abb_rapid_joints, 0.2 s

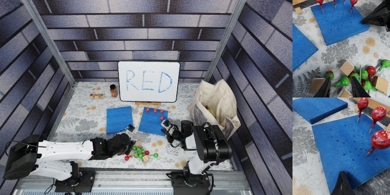R joints 2 90 12 37 -41 -32, 275 -182 31, 53 68 -51, 80 -60 4, 0. L joints -69 76 37 -9 -21 -25, 178 9 100, 55 -45 -71, -60 -80 4, 35. Camera -142 -76 873, 64 0 -77, 0 -100 0
T_ROB_R: MoveAbsJ [2.4,89.8,11.7,37.1,-41.0,-32.5], vmax, fine, tool0;
T_ROB_R: g_MoveTo 0.0;
T_ROB_L: MoveAbsJ [-69.4,76.4,36.7,-9.0,-21.0,-25.1], vmax, fine, tool0;
T_ROB_L: g_MoveTo 35.2;

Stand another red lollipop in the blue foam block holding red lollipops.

T_ROB_R: MoveAbsJ [2.9,90.0,11.3,34.3,-39.5,-32.1], vmax, fine, tool0;
T_ROB_L: MoveAbsJ [-74.7,74.4,37.5,-20.5,-24.9,-34.5], vmax, fine, tool0;
T_ROB_L: g_MoveTo 35.4;
